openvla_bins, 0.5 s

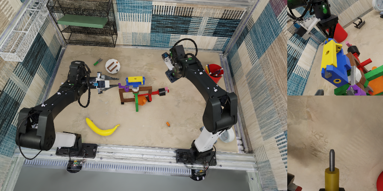R 162 -112 961, -4 4 100, 84 -54 6, 12. L -132 -64 855, 97 -3 23, 0 99 15, 24. Camera 946, 2 -49 -87

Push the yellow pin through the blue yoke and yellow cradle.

106 140 101 152 117 63 0 128 128 127 129 129 128 68
